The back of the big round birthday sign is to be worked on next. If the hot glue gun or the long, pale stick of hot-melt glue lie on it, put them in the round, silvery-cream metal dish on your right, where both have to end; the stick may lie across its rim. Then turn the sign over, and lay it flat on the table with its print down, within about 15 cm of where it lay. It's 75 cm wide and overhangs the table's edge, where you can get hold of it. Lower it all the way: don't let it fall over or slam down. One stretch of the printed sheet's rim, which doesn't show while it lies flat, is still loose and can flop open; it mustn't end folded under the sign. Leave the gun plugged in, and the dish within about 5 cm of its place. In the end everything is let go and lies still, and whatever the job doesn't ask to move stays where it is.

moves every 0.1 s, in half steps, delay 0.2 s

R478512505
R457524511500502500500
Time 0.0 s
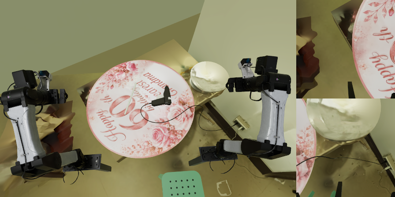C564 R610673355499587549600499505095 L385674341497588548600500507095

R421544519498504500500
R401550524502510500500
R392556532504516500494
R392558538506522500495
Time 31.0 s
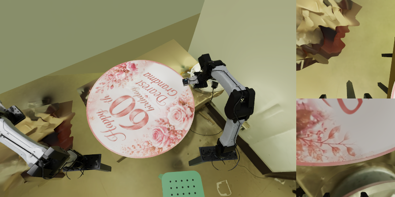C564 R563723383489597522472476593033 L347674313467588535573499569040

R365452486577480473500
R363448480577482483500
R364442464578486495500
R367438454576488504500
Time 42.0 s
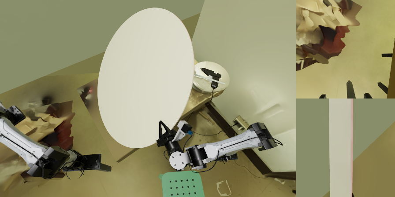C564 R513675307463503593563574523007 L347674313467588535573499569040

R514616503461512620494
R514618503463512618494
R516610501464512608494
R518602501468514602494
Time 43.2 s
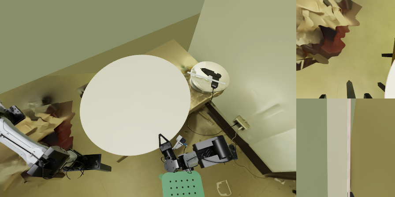C564 R515728307463505593514599500007 L347674313467588535573499569040

R516464503496512532494
R516466503496512530494
R516470503497512524494
R514474505497512518494
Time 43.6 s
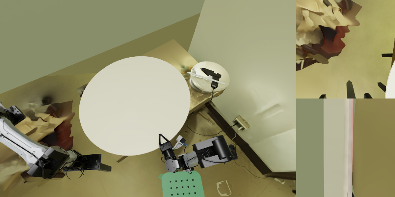C564 R515726306463504593507600499007 L347674313467588535573499569040

R512482505499512512494
R510492505500508506494
R506504504
R502508502
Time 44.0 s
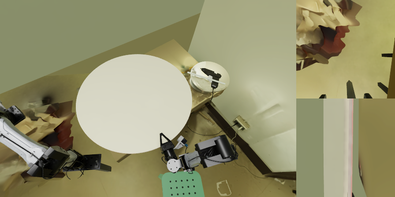C564 R516722307466502594498600497007 L347674313467588535573499569040

R500510502502500492494
R500514500502500492494
R498514500501500490494
R498512500502498494494
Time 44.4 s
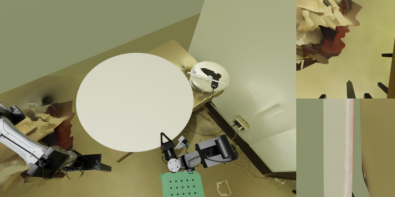C564 R517722307468501595497600497007 L347674313467588535573499569040

R496508500
R496502500
R496498500
R496494498
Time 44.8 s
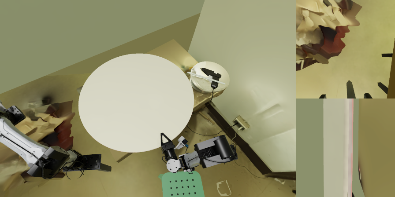C564 R517724307468502595501600498007 L347674313467588535573499569040

R496496498
R496498498
R498498500
hold
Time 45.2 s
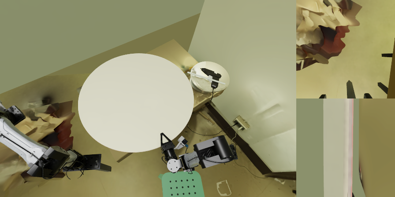C564 R517723307468502595499600498007 L347674313467588535573499569040

hold
hold
R502522498500498496494
R508542498502500494494
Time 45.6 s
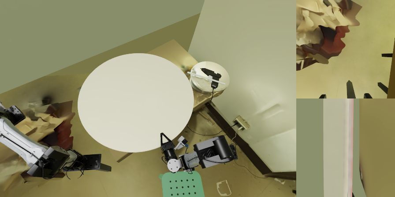C564 R517723307468501595499600498007 L347674313467588535573499569040

R510568497502500492493
R512586497502500492494
R510584495
R506574496
R502564494
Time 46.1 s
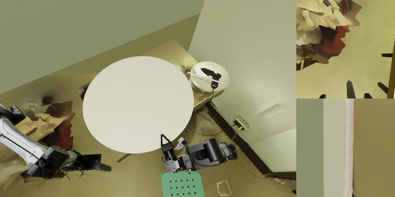C564 R518735307468502595505600499007 L347674313467588535573499569040

R504564496
R506556498
R506550498
R508542500
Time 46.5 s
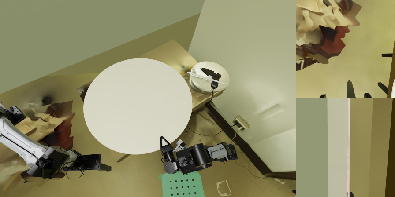C564 R518744307469502595501600498007 L347674313467588535573499569040

R510540499502498492494
R510530501502498494534
R510526501502498494534
R510522501502498492523
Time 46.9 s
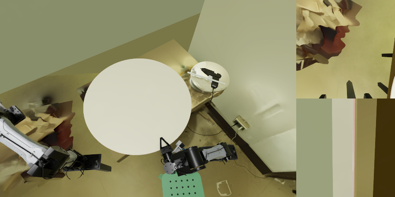C564 R518748306469501595499600498017 L347674313467588535573499569040

R506520502501496488500
R506522502503494484500
R506522502503492484500
R506522502503492482500
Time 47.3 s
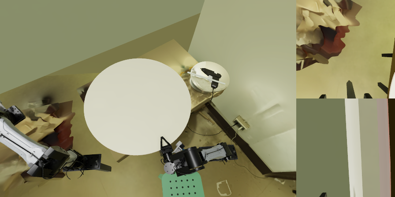C564 R518747307471501596495600498039 L347674313467588535573499569040

R502518500501492484500
R494512498501492490500
R492508498502494492500
R494508498502496492500
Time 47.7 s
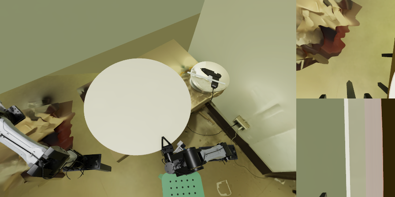C564 R519749307470501595499600498039 L347674313467588535573499569040

R496506498502498494500
R498504498
hold
hold
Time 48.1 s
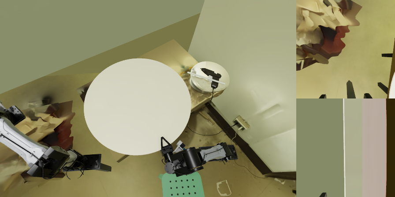C564 R519750307468502595500600498039 L347674313467588535573499569040

hold
hold
R495500482500494496500
R488500465500486496500
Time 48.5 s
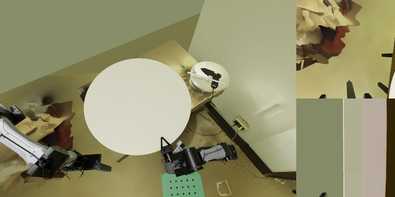C564 R519750307468502595502600499039 L347674313467588535573499569040

R478500433500474496500
R469496412500466498500
R468496398500462498500
R470496392500460496500
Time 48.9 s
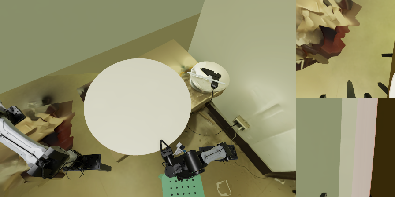C564 R516752298458503591507600500039 L347674313467588535573499569040

R480498393500462494500
R486500395502462492500
R489498411502470496500
R490492426498474500500
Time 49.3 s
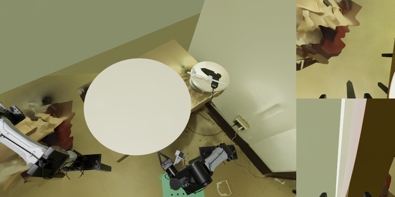C564 R513753281439504579513599504039 L347674313467588535573499569040

R491490456498486502500
R495490480498492502500
R496490492
R496490494496498504500
